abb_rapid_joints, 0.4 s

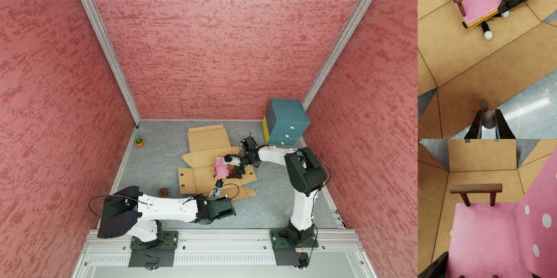R joints 24 115 69 -26 -48 -67, 320 -30 52, -11 76 -64, 99 15 0, 78. L joints -78 81 45 -36 -30 -51, 139 48 81, 53 -17 -83, -37 -93 -5, 17. Camera -130 85 869, 64 -2 -77, -1 -100 2
T_ROB_R: MoveAbsJ [23.6,114.5,69.3,-26.3,-48.5,-66.6], vmax, fine, tool0;
T_ROB_R: g_MoveTo 77.9;
T_ROB_L: MoveAbsJ [-77.8,80.5,44.7,-35.6,-29.7,-50.6], vmax, fine, tool0;
T_ROB_L: g_MoveTo 16.6;

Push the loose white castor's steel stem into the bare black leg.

T_ROB_R: g_MoveTo 72.4;
T_ROB_L: MoveAbsJ [-60.5,68.3,36.1,-22.8,-9.9,-11.9], vmax, fine, tool0;
T_ROB_L: g_MoveTo 2.8;
